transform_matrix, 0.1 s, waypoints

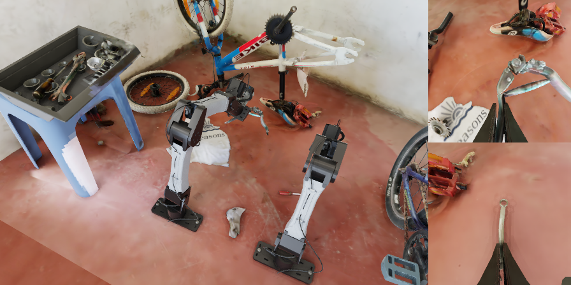R 554 -224 33, 71 1 -70, -12 -98 -14, 7. L 503 153 147, 66 -8 -75, -23 -97 -10, 12. Camera -431 -162 983, 62 30 -72, 43 -90 -1
right matrix: 0.690 -0.125 0.713 0.554 -0.186 -0.983 0.008 -0.224 0.699 -0.138 -0.702 0.033; gripper: 0.007
left matrix: 0.715 -0.225 0.662 0.503 -0.233 -0.969 -0.078 0.153 0.660 -0.098 -0.745 0.147; gripper: 0.012

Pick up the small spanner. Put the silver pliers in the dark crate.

right matrix: 0.642 -0.107 0.759 0.557 -0.189 -0.982 0.022 -0.213 0.743 -0.158 -0.651 0.073; gripper: 0.000
left matrix: 0.641 -0.168 0.749 0.498 -0.219 -0.975 -0.031 0.168 0.736 -0.144 -0.662 0.197; gripper: 0.000
